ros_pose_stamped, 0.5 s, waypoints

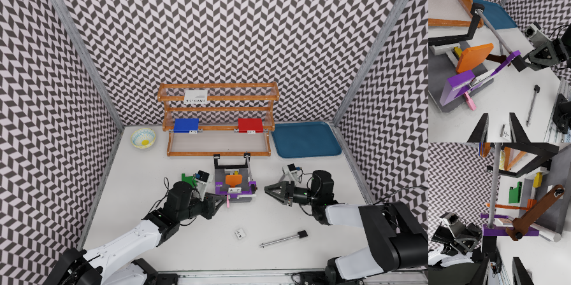R 282 -121 120, 30 94 -18, 13 -23 -97, 27. L 242 56 141, 45 -78 -43, -58 -62 52, 25. Camera -104 64 875, 64 1 -77, -1 -100 -2
right_pose: {position: {x: 0.2817, y: -0.1212, z: 0.1203}, orientation: {x: -0.768, y: 0.044, z: -0.156, w: 0.619}}
right_gripper: {position: 0.0266}
left_pose: {position: {x: 0.2416, y: 0.0560, z: 0.1412}, orientation: {x: 0.825, y: -0.180, z: 0.359, w: 0.396}}
left_gripper: {position: 0.0245}

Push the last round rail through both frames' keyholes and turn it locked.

right_pose: {position: {x: 0.2408, y: -0.1254, z: 0.1102}, orientation: {x: -0.823, y: -0.078, z: -0.190, w: 0.529}}
right_gripper: {position: 0.0259}
left_pose: {position: {x: 0.2416, y: 0.0562, z: 0.1409}, orientation: {x: 0.827, y: -0.181, z: 0.360, w: 0.393}}
left_gripper: {position: 0.0244}
